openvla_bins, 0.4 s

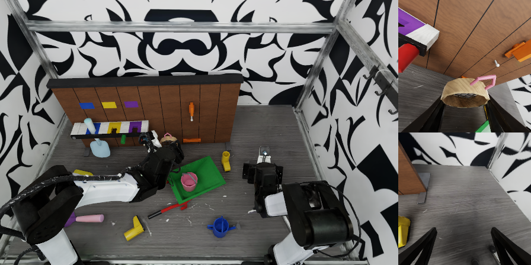R 243 126 938, 20 -38 90, 98 7 -18, 95. L -107 52 884, 11 -50 86, 84 -42 -35, 68. Camera 870, 2 -63 -78

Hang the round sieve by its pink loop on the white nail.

128 128 128 128 128 128 255 158 116 144 122 127 128 162
